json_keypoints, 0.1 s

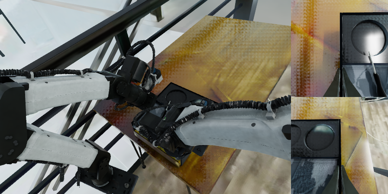R 216 52 69, 68 -17 -71, -31 -95 -6, 5. L 286 245 82, 50 -11 -86, -31 -95 -6, 5. Camera -91 -2 572, 58 41 -71, 39 -90 -20
{"right": {"points": [134.2, 72.6, 154.5, 220.2, 63.9, 70.2, 212.4, 39.8, 68.6]}, "left": {"points": [225.3, 257.7, 184.7, 282.0, 232.8, 81.2, 289.7, 256.9, 82.7]}}

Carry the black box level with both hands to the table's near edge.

{"right": {"points": [125.6, 69.1, 144.1, 208.7, 50.5, 58.9, 201.8, 31.7, 58.6]}, "left": {"points": [224.3, 253.9, 164.8, 278.5, 223.5, 61.6, 285.2, 242.3, 61.6]}}
